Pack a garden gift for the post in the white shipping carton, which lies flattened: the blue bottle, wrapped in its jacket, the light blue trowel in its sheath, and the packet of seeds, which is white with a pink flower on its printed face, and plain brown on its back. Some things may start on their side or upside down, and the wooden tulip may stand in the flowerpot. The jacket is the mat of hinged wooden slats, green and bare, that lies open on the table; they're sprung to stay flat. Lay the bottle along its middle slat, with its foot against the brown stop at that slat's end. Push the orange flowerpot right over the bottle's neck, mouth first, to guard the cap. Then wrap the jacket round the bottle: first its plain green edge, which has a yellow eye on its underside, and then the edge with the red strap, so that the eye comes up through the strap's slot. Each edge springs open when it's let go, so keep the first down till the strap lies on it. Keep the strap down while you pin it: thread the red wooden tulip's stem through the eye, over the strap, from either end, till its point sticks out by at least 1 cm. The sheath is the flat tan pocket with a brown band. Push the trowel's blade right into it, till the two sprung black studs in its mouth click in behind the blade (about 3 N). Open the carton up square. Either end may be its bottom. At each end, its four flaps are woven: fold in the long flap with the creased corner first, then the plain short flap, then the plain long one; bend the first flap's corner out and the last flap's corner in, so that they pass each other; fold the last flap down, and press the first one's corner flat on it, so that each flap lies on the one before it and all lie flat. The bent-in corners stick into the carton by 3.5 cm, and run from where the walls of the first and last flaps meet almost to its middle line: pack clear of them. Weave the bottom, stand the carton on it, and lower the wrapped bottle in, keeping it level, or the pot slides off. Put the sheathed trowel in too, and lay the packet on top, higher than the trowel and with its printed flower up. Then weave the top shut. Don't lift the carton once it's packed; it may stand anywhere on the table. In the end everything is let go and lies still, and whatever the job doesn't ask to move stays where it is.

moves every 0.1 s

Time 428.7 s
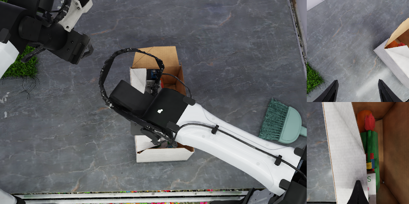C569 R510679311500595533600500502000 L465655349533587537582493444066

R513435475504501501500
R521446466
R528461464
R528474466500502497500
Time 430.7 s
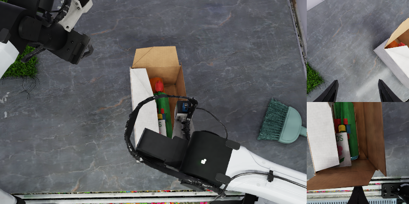C569 R525672289501595533600499499000 L465655349533587537582493444066

R496515531499496500500
R496521528500496500500
R495525525500496500500
R493525520500496501500
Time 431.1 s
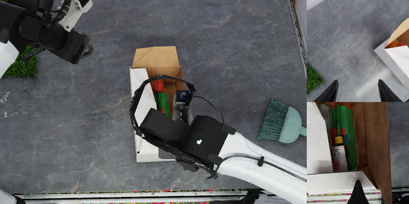C569 R526678298502595531600498500000 L465655349533587537582493444066

R493524517501497501500
R494493507503498502500
R496463500505499503500
R502446505503499502500
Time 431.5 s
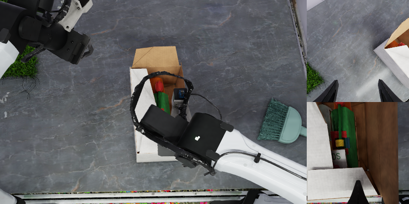C569 R525679299501595532600498501000 L465655349533587537582493444066

R510440511500499500500
R526450524
R537462533497499496500
R534487535496497496500
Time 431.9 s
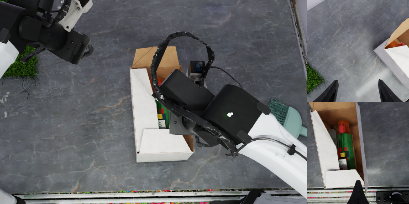C569 R531659308499594535600502497000 L465655349533587537582493444066

R525505534496495497500
R517515533497493499500
R507527529499493500500
R500536525500493501500
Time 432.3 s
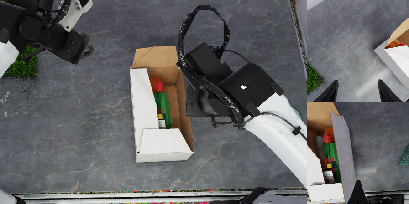C569 R540664316503595531600498498000 L465655349533587537582493444066

R494529518501494502500
R491520518502496504500
R491514519504497504500
R479506517506499504500
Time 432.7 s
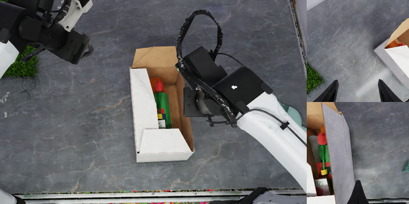C569 R539671319502595531600498501000 L465655349533587537582493444066

R467499515508500503500
R459499513507501503500
R457500511507501504500
R467509509505503503500
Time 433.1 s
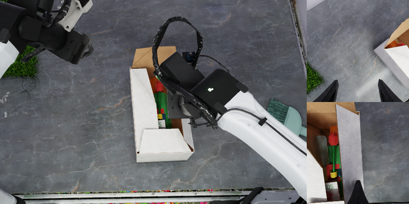C569 R530674319503594533600496503000 L465655349533587537582493444066

R474515507503503503500
R477518506502502503500
R481517505502502504500
R483517505501501504500
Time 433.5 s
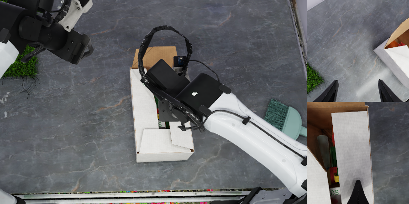C569 R527678319505594534600495501000 L465655349533587537582493444066

R484516505501501504500
R485516505501500504500
R486517505501500503500
R486515504500499503500
